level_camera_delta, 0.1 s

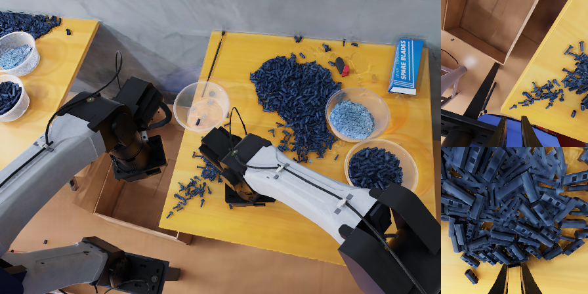R -8 707 169, 1 100 -1, 100 -1 -1, 15. L -218 619 210, 0 100 -2, 96 1 28, 17. Camera 720, -10 92 39, 99 11 0

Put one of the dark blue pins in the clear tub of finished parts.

R506458505504497504485 L500500500500500500501
